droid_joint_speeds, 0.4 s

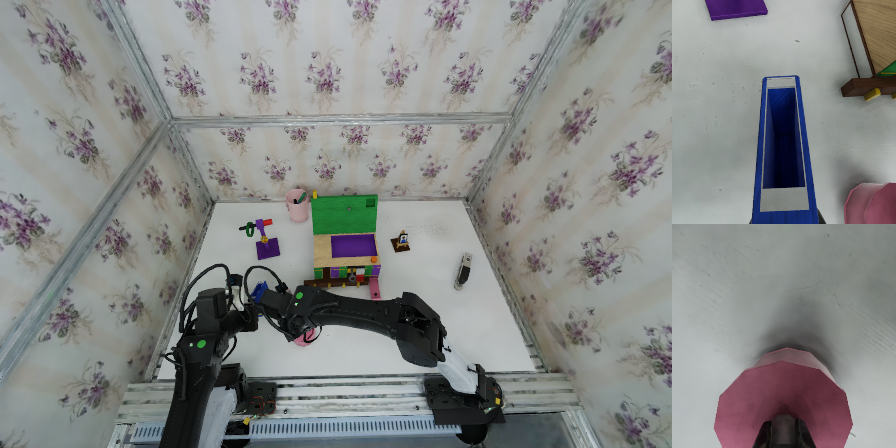R joints 71 130 111 -61 8 38, 175 147 72, 21 12 -97, 54 -84 1, 16. L joints 4 34 26 -41 16 -3, 208 273 124, 66 -24 -71, -8 -97 25, 24. Camera -118 48 884, 64 -2 -77, -2 -100 0

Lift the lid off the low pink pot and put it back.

[0.00, 0.00, -0.02, 0.01, 0.00, 0.00, 1.00, 0.00, 0.00, 0.00, 0.01, 0.00, 0.00, 1.00]
